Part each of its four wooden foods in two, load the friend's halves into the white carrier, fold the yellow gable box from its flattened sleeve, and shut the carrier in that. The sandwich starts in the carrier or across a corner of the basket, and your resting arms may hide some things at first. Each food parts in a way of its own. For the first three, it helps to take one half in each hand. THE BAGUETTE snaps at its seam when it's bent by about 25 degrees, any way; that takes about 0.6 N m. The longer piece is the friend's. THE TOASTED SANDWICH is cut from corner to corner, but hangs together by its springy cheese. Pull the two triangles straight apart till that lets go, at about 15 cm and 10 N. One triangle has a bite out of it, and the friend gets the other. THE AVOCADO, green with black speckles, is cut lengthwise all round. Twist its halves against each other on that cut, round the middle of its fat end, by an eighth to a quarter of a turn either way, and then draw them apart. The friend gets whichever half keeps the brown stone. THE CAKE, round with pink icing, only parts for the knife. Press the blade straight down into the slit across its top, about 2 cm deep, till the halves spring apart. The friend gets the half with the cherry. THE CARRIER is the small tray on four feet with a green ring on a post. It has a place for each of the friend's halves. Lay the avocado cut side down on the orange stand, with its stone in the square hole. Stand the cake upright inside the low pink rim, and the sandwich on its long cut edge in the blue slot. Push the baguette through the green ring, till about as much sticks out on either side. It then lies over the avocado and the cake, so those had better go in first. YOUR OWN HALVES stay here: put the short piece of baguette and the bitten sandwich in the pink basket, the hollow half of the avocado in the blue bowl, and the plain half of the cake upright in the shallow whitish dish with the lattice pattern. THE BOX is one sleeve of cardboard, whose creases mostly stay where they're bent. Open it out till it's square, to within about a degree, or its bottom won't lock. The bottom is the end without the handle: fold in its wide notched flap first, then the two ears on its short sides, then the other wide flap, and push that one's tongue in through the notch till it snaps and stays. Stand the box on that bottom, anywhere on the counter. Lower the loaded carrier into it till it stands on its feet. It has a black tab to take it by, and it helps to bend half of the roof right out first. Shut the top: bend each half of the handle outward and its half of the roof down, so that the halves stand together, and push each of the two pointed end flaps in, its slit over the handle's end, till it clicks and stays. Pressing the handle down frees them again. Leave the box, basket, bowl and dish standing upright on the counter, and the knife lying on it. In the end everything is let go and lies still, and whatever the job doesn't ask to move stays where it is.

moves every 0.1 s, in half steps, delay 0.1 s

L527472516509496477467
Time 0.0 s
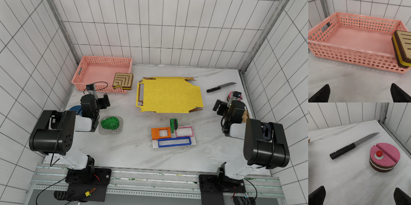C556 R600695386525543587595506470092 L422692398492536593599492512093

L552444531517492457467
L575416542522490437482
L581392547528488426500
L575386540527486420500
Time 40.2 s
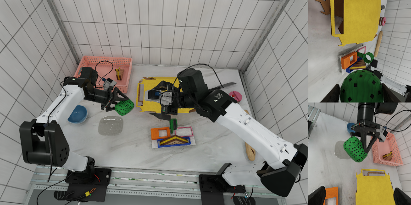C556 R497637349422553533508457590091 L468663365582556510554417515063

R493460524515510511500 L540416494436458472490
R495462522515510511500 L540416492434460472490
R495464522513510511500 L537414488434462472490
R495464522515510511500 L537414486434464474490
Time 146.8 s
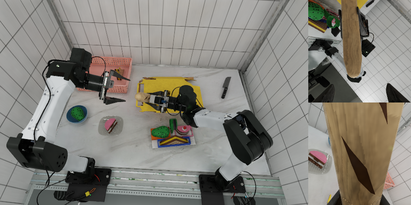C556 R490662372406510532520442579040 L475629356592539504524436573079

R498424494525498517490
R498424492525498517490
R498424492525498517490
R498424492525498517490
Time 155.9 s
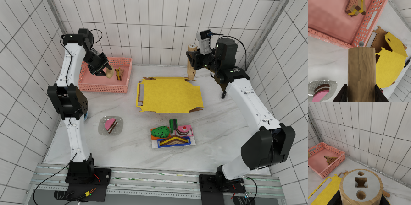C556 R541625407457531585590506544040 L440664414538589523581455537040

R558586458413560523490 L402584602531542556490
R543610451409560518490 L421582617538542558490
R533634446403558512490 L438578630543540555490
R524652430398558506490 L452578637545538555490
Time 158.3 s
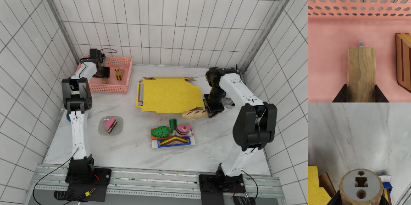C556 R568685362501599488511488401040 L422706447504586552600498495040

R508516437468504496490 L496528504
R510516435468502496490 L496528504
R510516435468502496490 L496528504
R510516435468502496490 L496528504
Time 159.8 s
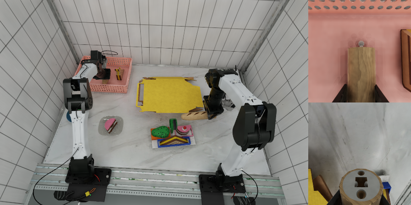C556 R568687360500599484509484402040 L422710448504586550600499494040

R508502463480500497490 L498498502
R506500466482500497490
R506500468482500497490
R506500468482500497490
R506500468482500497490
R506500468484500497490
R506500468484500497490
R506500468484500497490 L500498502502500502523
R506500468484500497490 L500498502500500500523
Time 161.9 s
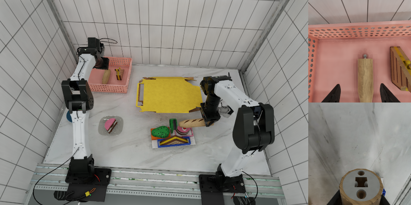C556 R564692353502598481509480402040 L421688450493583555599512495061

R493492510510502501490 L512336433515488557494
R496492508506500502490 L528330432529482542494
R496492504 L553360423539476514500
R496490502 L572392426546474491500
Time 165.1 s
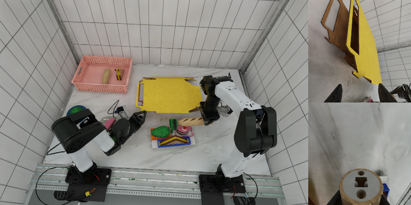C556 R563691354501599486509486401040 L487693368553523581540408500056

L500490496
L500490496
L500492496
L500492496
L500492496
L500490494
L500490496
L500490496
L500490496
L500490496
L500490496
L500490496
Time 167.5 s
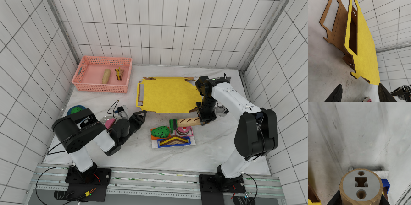C556 R558690354501599490512490401040 L487693368554522582539408499056

R462512502500508500490 L498496496
R462512504500508500490 L498496496
R462512506500508500490 L498496494
R460512506498508500490 L498496494
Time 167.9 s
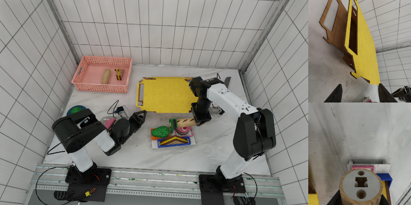C556 R552690353501600491512490401040 L487693368554522582539408499056

R458512505498508502490 L498496496
R458512505498508502490 L498496496
R462510498500508502490 L498496496
R464508494500508500490 L500496494
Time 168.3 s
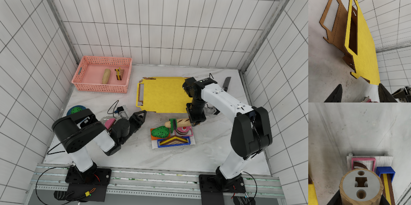C556 R546690353501600491512490401040 L487693368554522582539408499056

R466508496500508500490 L498496494
R468508498498508500490 L498496494
R470508502498506502490 L498496496
R478510501498506502490 L498496496
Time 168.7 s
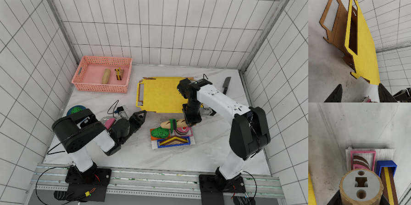C556 R542690352502600492511492401040 L487693368554522582539408499056

R480508501498506502490 L498496496
R480508501498506502490 L498496494
R476508501 L498496494
R472508502 L498496494
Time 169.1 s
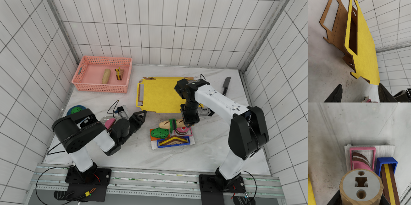C556 R540690351502600492511492401040 L487693368554522582539408499056

R478508503 L498496496
R484508503496504502490 L498496496
R490508503496506502490 L498496496
R492508502496506502490 L498496494
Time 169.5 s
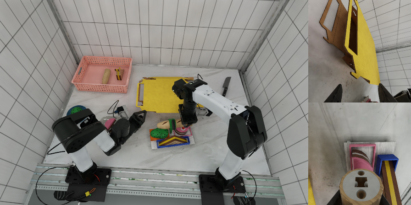C556 R538690351502600492511492401040 L487693368554522582539408499056

R492508502498506502490 L498496494
R492508502 L498496494
R492508502 L498496494
R492508502 L498496494
R492508504 L498496494
R492508504 L498496496
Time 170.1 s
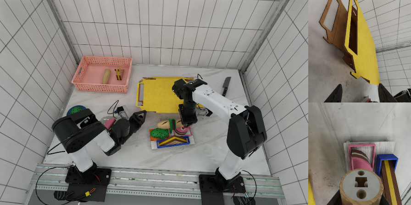C556 R537690351502600491510491401040 L487693368554522581539408499056

R494508504 L498496496
R496506504 L500496498
R496506506 L500496498
R498506506 L500496498
R498506506
R498506506 L498496498
R498506506
R498506506
R498506506
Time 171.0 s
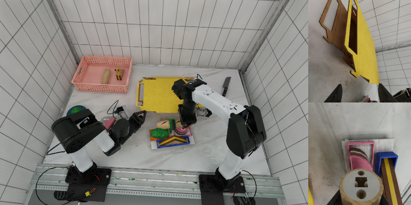C556 R537691351500600490509490401040 L487692368554522581538408499056

R498504506
R500502504
R500502504
R500502504
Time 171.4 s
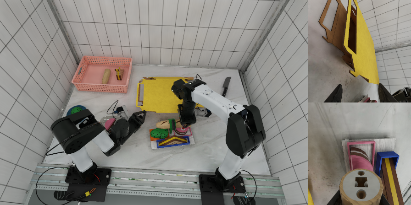C556 R536691351500599490509490401040 L487692368554521581538407499056

R500502504
R500502504
R500502504
R500502504500500500517
R500502504500500500517
R500502504500500500516
R504502498
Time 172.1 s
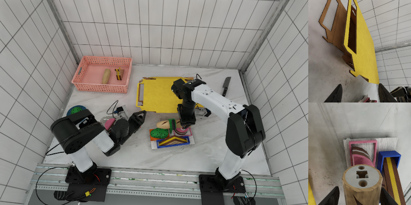C556 R536691352500600491509491401055 L487692368554521581538407499056

R506504496
R506504496
R514480497
R522456501
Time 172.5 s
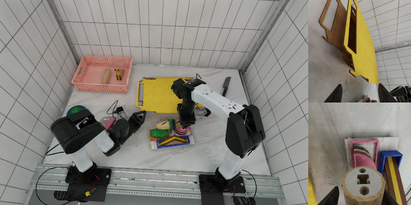C556 R536691352499600491509491401055 L487692368554521581538407499056

R529422514498494502500
R537400522496488506500
R531404546501472518500
R520420559502456528500
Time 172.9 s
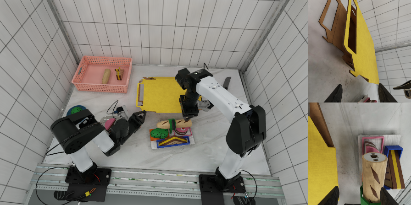C556 R537678360494600497510498400056 L487692368554521581538407499056

R518452561500442534500
R518470561502432538500
R525490551504428540500
R531498544509424542500
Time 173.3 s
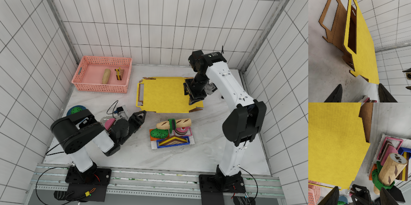C556 R541668374478598500530507405056 L487692368554521581538407499056

R536512536515424545500 L511498515
R540518534519426549500 L520496529
R544528531527430550460 L529494544
R546530537535432552460 L535498550
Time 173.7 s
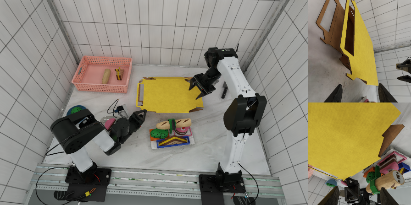C556 R549671382459591496554521418047 L488690370554519582536407498056

R551538541545438551463 L535506544494502504500
R553546547553442553483 L536508538494502506500
R557562551561448548495 L526508526494502506500
R559576551565454546500 L517514515494502506500
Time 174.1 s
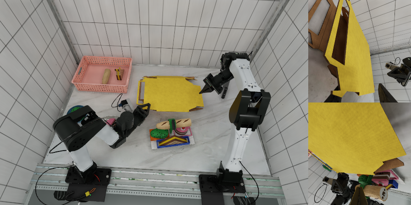C556 R560678389440580499564547439000 L493687377555518582535406497056

R557590545569460540500 L508520508494500506500
R555598545572466534500 L506518506496500506500
R536592536570474528500 L506514506
R520582531565478522500 L506512506
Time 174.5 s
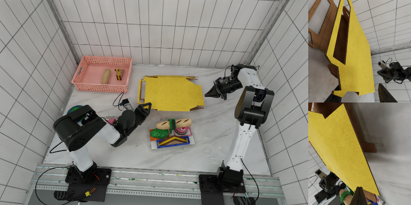C556 R572693395427567508561571465000 L493688377555520581536407498056

R493556522549484515500 L506514506
R477536519535488512500 L506512508
R477516513523494509500 L506512508
R480506507515496509500 L506512506
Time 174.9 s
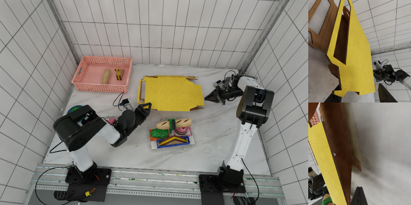C556 R573703398423561517559579483000 L493688377555520581536407498056

R486502501508496508500 L506512508
R490498499506498508500 L506512508
R490498497504498508500 L506512506
R490498495504498508500 L506512506
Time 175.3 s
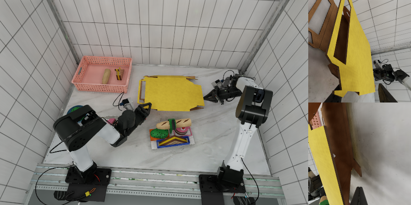C556 R572704399423561518559579486000 L493688377555520581536407498056

R490498493502498508500 L506512506
R490498493502498508500 L506512506
R490498493502498508500 L506512508
R490498493502498508500 L504510506
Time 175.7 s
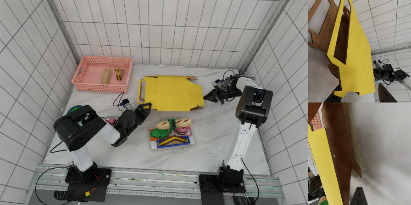C556 R573704400423561518559579487000 L494688377555520581537407499056

R489498491502498508500 L502508504
R489498491502498508500 L502506502
R489498491500498508500 L502504502
R489496491500498508500 L502504502
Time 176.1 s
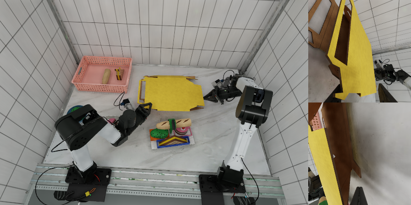C556 R573704400423561519559579487000 L494689378554521581537407499056

R489496491502498508500 L502504502
R490496493502498508500 L502504502
R489496491500498508500 L502504502
R489496491500498508500 L502504502
R489496491500498508500 L502504502
R489496491500498508500 L502504502
R489496491500498508500
R489496491500498508500
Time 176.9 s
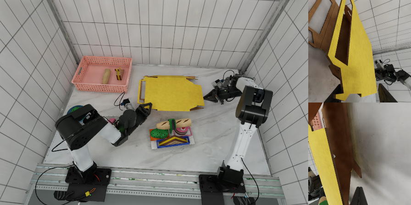C556 R572704400422560519559580487000 L494689378554521581538407499056

R492498492500498506500
R496496496
R498496498
R498498496
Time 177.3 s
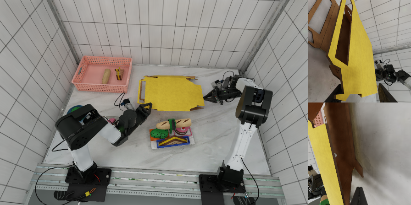C556 R571704399421558518557581488000 L494690378554522581538407499056

R498498498
R490498501502500502500
R480496505
R474498508
R471494514504502500500
R473494516506504500500
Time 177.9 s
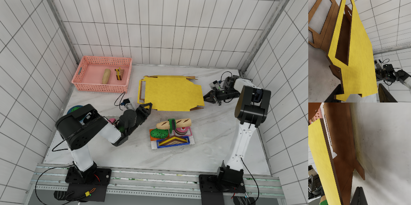C556 R569705399420558517556582488000 L494690378554522581538408499056

R477494517506506500500
R487486517508504500500
R495476518510504499500
R499494514508504500500
